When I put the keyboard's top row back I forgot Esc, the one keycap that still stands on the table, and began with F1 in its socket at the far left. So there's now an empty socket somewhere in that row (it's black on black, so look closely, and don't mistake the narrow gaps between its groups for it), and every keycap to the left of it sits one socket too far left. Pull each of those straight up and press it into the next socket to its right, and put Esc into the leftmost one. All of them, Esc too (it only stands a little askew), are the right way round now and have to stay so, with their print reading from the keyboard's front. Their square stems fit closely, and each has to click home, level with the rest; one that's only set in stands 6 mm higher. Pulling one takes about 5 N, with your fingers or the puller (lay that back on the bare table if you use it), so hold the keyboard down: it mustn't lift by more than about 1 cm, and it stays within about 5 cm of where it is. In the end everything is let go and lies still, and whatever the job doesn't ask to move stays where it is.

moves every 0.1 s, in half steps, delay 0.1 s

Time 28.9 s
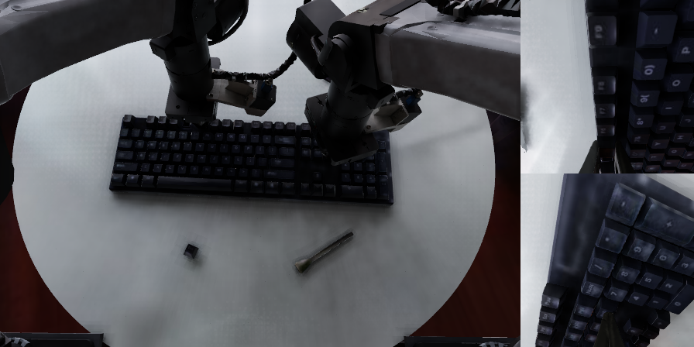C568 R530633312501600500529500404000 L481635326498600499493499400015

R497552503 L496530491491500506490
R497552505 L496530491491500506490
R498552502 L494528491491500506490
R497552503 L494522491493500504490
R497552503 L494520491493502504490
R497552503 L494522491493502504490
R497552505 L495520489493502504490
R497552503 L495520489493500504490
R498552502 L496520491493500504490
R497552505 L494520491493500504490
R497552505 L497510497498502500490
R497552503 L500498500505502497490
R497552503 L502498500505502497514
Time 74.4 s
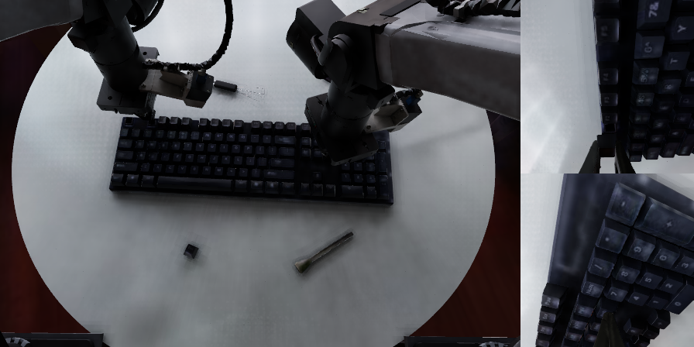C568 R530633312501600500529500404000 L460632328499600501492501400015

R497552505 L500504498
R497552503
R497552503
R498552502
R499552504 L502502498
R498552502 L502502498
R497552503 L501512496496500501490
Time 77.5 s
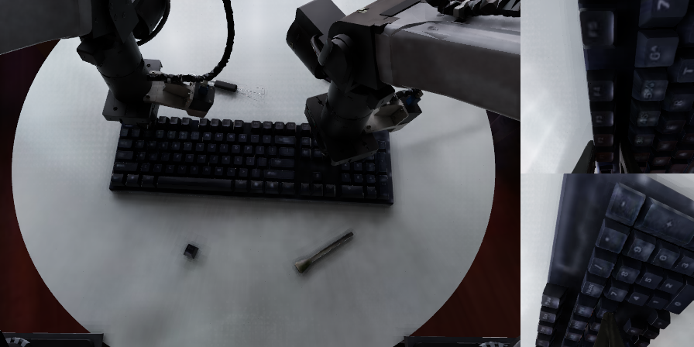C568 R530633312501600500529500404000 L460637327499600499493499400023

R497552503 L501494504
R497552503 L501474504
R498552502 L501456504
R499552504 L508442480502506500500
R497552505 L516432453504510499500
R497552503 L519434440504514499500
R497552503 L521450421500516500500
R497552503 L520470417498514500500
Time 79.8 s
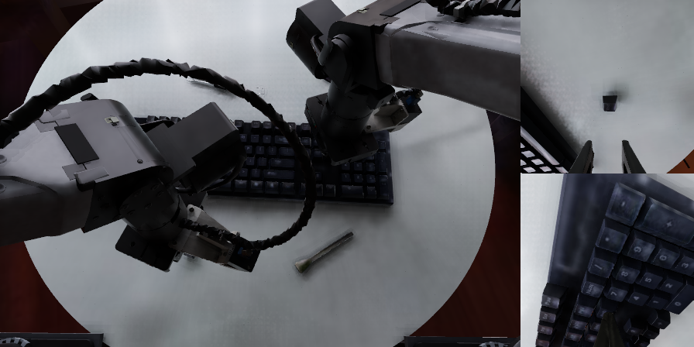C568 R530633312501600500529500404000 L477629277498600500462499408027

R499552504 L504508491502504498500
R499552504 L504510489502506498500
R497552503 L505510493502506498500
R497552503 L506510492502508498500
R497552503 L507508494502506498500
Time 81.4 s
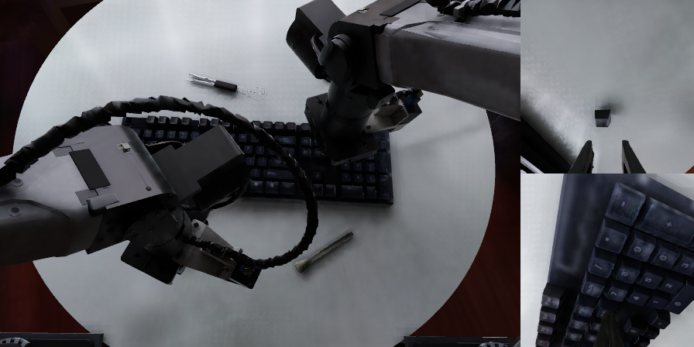C568 R530633312501600500529500404000 L478633275499600501457500410027

R497552503 L509516502500486500500
R499552504 L507522503500488500500
R498552502 L502528502498492502500
R497552503 L500530500498494502500
R497552503 L500524502498494502500
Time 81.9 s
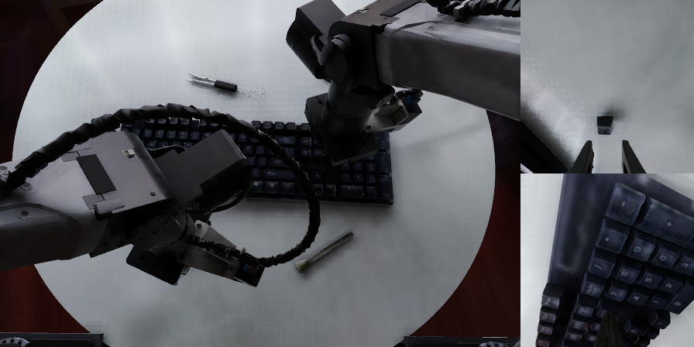C568 R530633312501600500529500404000 L479634275500600501460501408027

R497552503 L502522502
R498552502 L502524502
R497552503 L500528502
R498552502 L500526500
R499552504 L502518502
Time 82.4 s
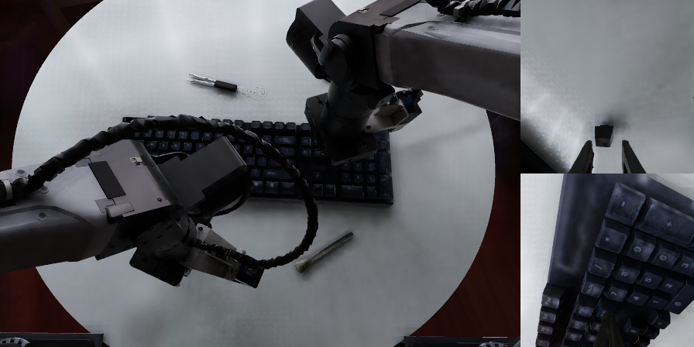C568 R530633312501600500529500404000 L479637275500600501460501408027

R497552503 L502512502
R497552503 L500510502
R497552503 L500510500
R498552502 L498510500
R497552503 L498508500
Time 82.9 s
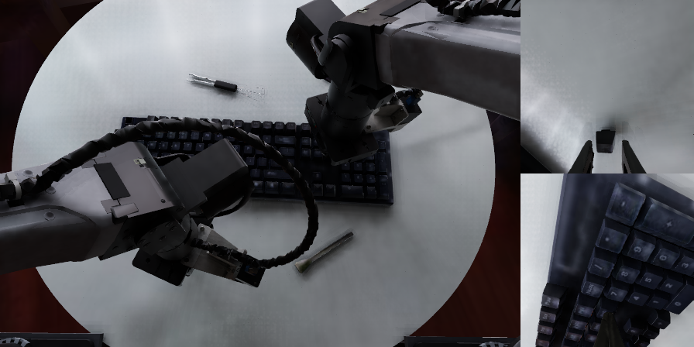C568 R530633312501600500529500404000 L479639275500600501461501408027

R497552503 L500504500
R497552503
R498552502
R497552503
R497552503 L500500502500500500473
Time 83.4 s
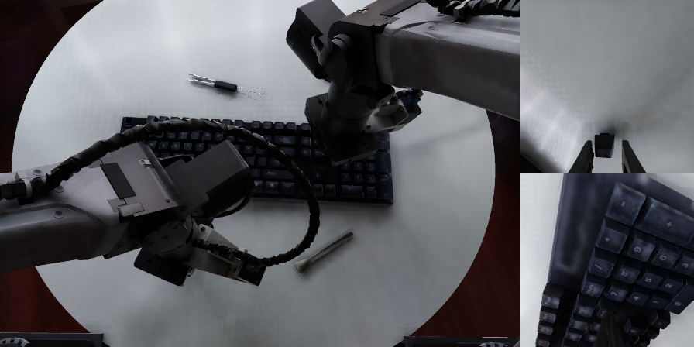C568 R530633312501600500529500404000 L479640275499600501462500407027

R497552503 L500500502500500500473
R497552505 L500500502500500500486
R497552505 L500500502500500500486
R498552502 L500500502500502500486
R497552503 L500486500
R497552503 L502472500
R497552503 L495438513502496500490
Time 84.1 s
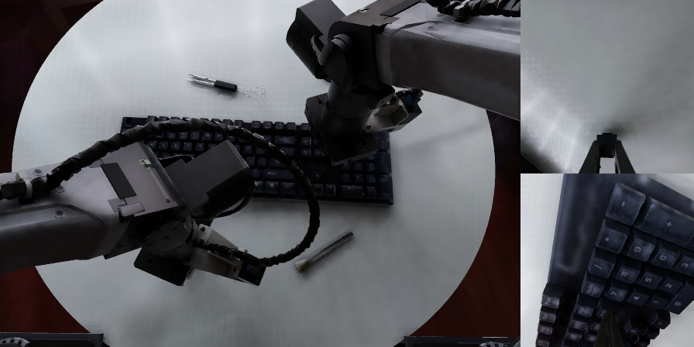C568 R530633312501600500529500404000 L479640275499600500463500407015

R498552502 L490406527503490497490
R499552504 L476412549505488497490
R497552503 L458434565504486499490
R497552503 L450464561501490504490
R497552503 L448478561499494504490
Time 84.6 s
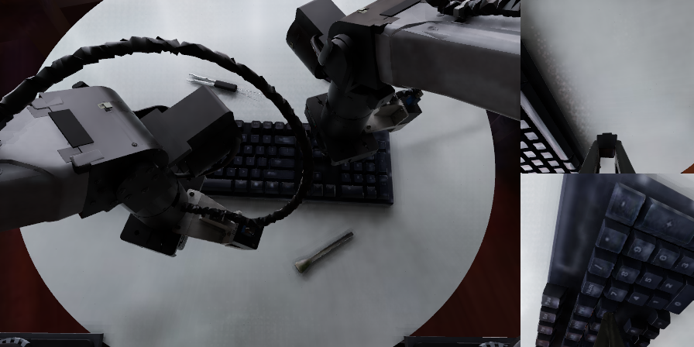C568 R530633312501600500529500404000 L478629282502600503470503405015

R497552503 L454484568501496504490
R497552503 L458488567502496502490
R499552504 L459490571502498502490
R497552505 L457490573504498501490
R497552503 L461490573504498501490
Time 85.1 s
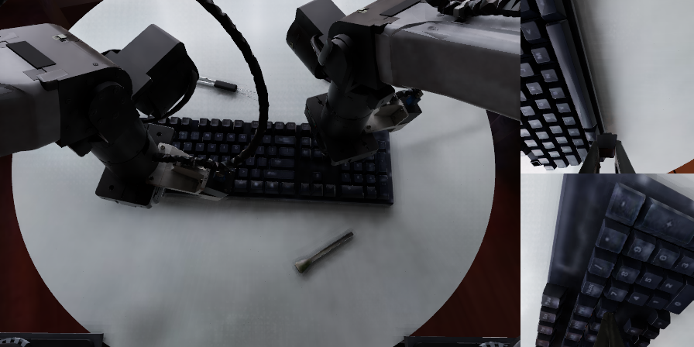C568 R530633312501600500529500404000 L469627295500600502478502402015

R497552503 L460492575504496501490
R497552503 L458492577504496501490
R497552503 L459492573504496501490
R498552502 L457494573504496501490
R498552502 L457494573503496503490
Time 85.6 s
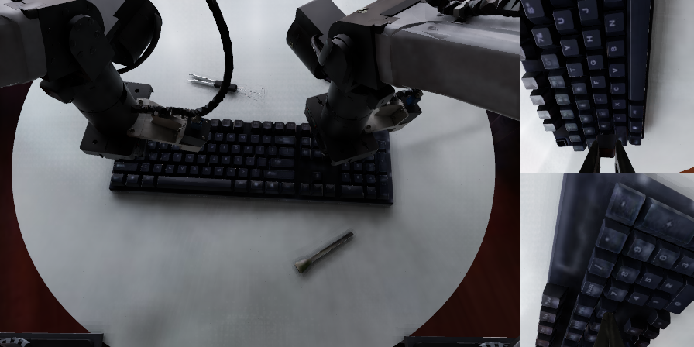C568 R530633312501600500529500404000 L460627311501600504486504401015

R497552505 L461496571503496503490
R497552503 L463502562503496503490
R497552503 L466506547
R497552503 L472508537502498502490
R497552503 L475506534
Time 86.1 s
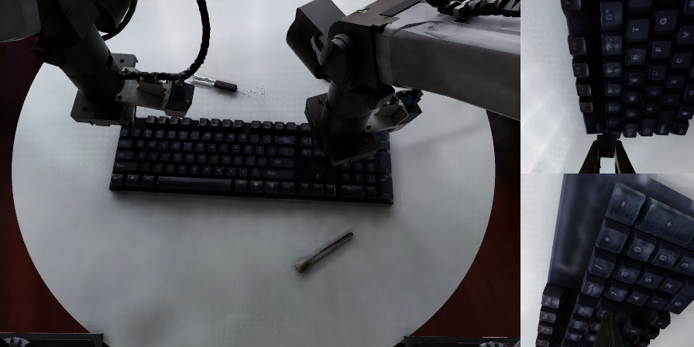C568 R530633312501600500529500404000 L454629323501600504492504400015

R497552503 L481504533504498501490
R498552502 L485500532
R497552503 L489500525
R498552502 L492502518
R497552505 L493504514
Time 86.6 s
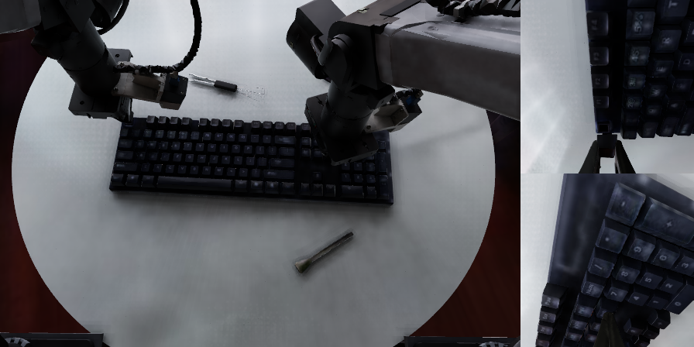C568 R530633312501600500529500404000 L451631327501600504494504400015

R497552503 L492508512
R497552503 L492510508
R498552502 L491512504
R497552503 L490512500
R497552503 L489510498
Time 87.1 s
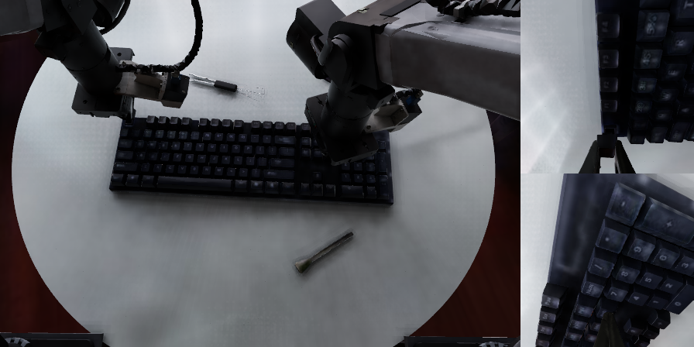C568 R530633312501600500529500404000 L452632328501600506494506400015

R497552505 L490506500
R498552502 L490506500
R497552503 L489506498
R497552503 L491504498
R498552502 L493504497
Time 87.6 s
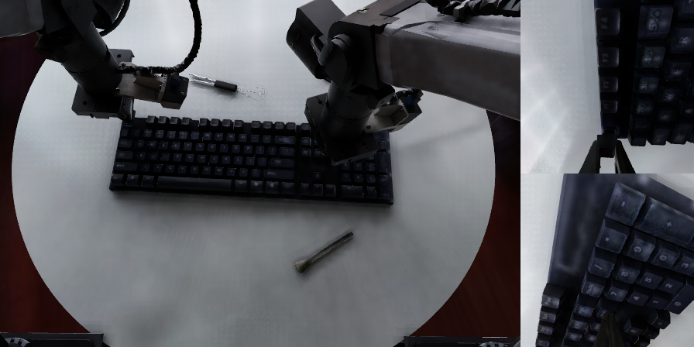C568 R530633312501600500529500404000 L451633328501600506493506400015

R497552503 L496502499
R497552505
R499552504
R498552502
R497552503
R497552503
R497552503
R497552503 L498502500498500502490
R497552503 L497512497497500503490
R498552502 L497518495495500503490
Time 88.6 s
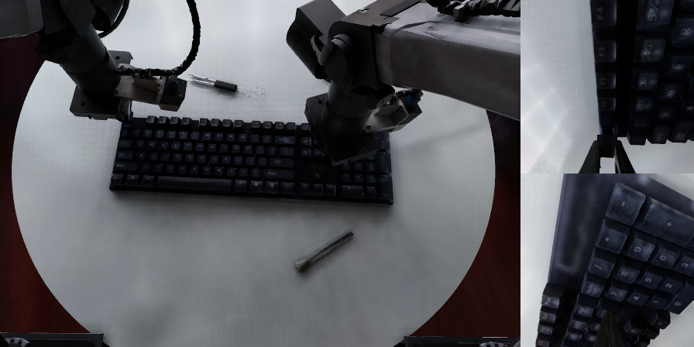C568 R530633312501600500529500404000 L450633328500600506493506400015

R498552502 L499520494492500502490
R498552502 L499516496494500501490
R497552503 L499516494494500501490
R497552503 L498520492492500502490
R497552503 L498526490490500502490
R498552502 L497530488488500503490
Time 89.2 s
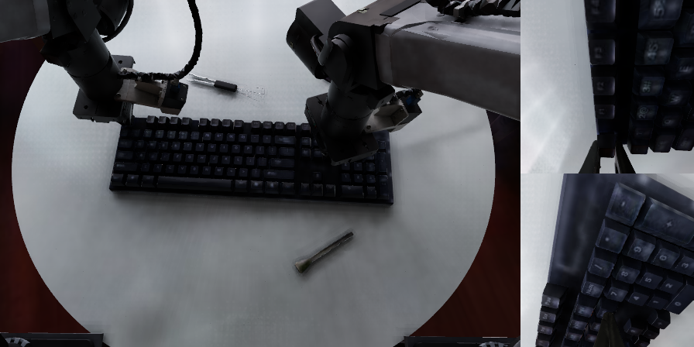C568 R530633312501600500529500404000 L450636328499600504493504400015

R498552502 L497524488490500502490
R497552503 L497522488490500502490
R497552503 L497522488490500502490
R497552503 L497522488490500502490
R498552502 L497522486490500502490
R498552502 L497522488490500502490
R497552503 L497522488490500502490
R497552503 L497522488490500502490
R497552503 L497522488490500502490
R498540502 L499510494500500500490
R498526502 L500498500507500496490
R500512500 L500500500507500496514
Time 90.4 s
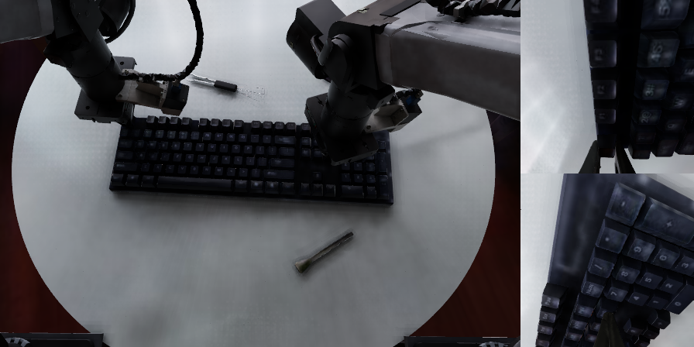C568 R530633312501600500529500404000 L450637328499600503493503400015

R500496500 L500500502505500497508
R498482502 L500480502502500500506
R498466502 L502456502
R498438502 L501426504
R499414504 L501400504
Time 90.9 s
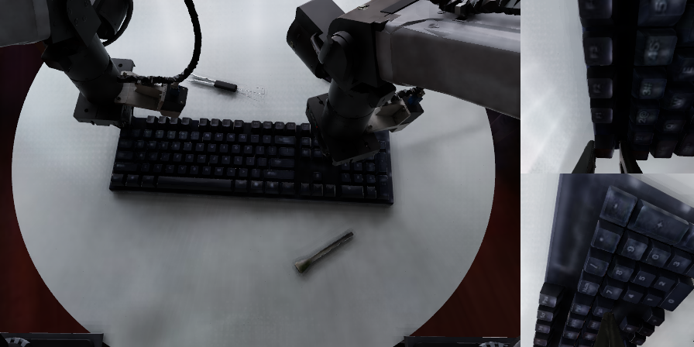C568 R530632311501600499529499404000 L450637328499600504493504400023

R513402493502502502540 L493384506505500497533
R527394482505502503540 L482376500503500497533
R533404474505500503540 L472392494503500497540
R532416478505500503540 L471410490502500500539
R522442489504500501540 L482440486500502498528
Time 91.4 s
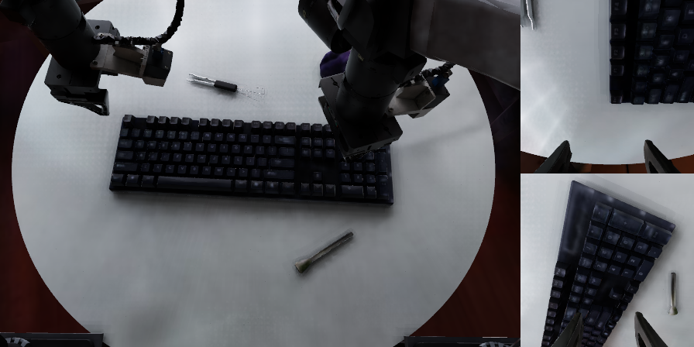C568 R532619309502600498528498404046 L448622331499600506494506400065

R509464496502498502527 L493456489500504498509
R503472503505498503511 L501466494
R500474508507498505500 L503468497
R498474509507500505500 L504468501505500497500
R496474509509500504500 L505468503507500496500
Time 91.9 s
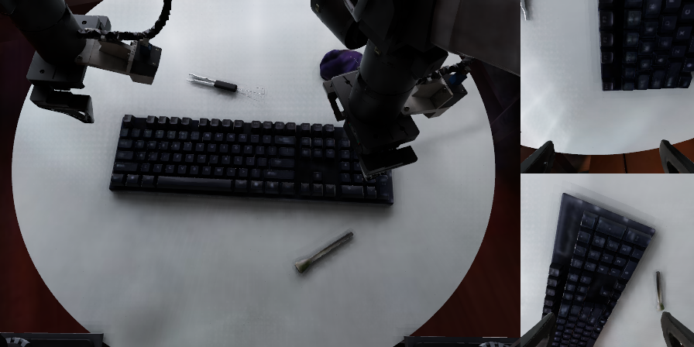C568 R535615306503600497528496404093 L445618329499600503493503400092

R496476509507500505500 L505472503507500496500
R497480507507500503500 L504478501
R499490504 L504488499
L504498499
hold
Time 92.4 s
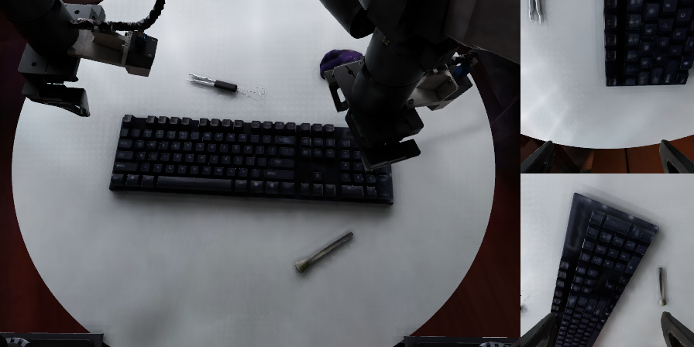C568 R535612308501600500528500404093 L445614329500600506493506400092

hold
hold
hold
hold
hold
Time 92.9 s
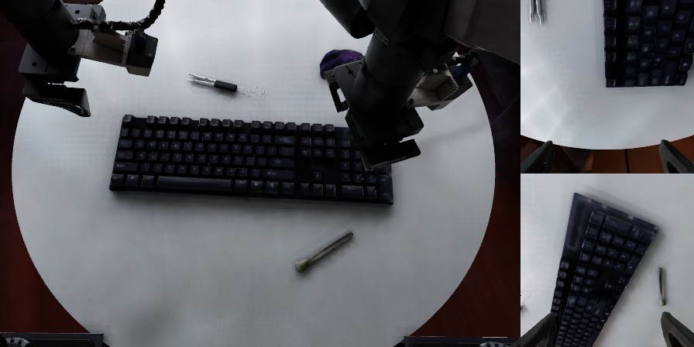C568 R535612308501600500528500404093 L445614329500600506493506400092

hold
hold
hold
hold
hold
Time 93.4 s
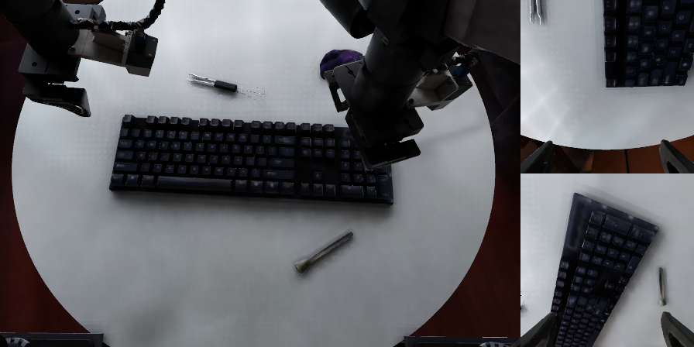C568 R535612308501600500528500404093 L445614329500600506493506400092

hold
hold
hold
hold
hold
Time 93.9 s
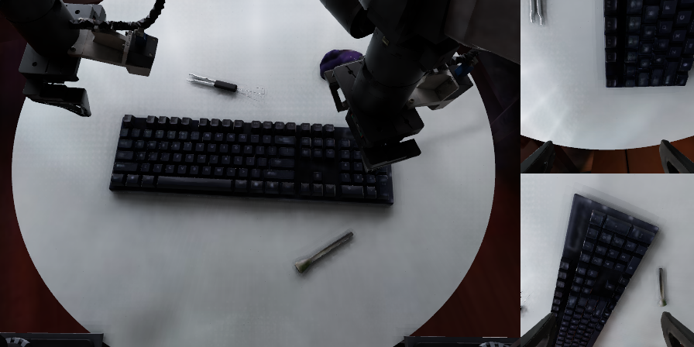C568 R535612308501600500528500404093 L445614329500600506493506400092

done
